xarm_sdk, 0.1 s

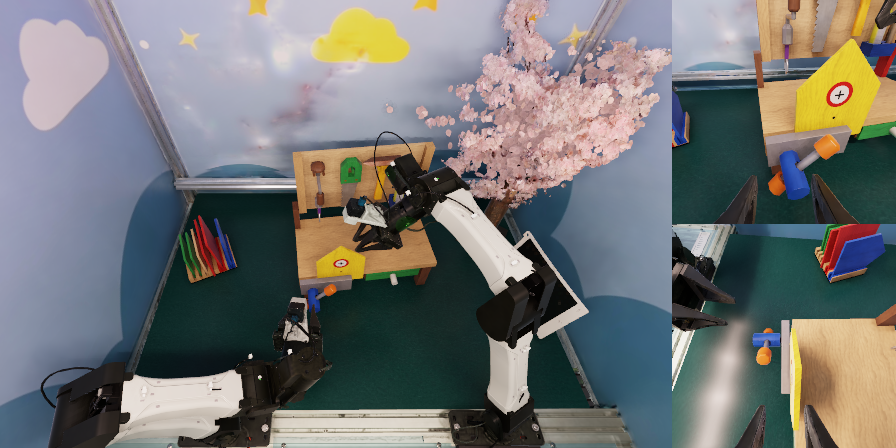R 331 4 275, -9 70 -71, 99 11 -2, 29. L 210 133 179, 98 -8 -17, -8 -100 0, 40. Camera -124 68 897, 63 -1 -77, -1 -100 1
right.set_servo_cartesian([330.7, 4.1, 275.5, -178.5, -45.0, 95.2])
right.set_gripper_position(261)
left.set_servo_cartesian([210.2, 133.0, 178.7, -178.5, -80.0, -6.2])
left.set_gripper_position(356)

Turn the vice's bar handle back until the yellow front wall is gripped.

right.set_servo_cartesian([337.4, -7.4, 276.3, -180.5, -43.7, 97.2])
right.set_gripper_position(265)
left.set_servo_cartesian([210.0, 133.2, 178.8, -179.5, -80.0, -5.4])
left.set_gripper_position(359)
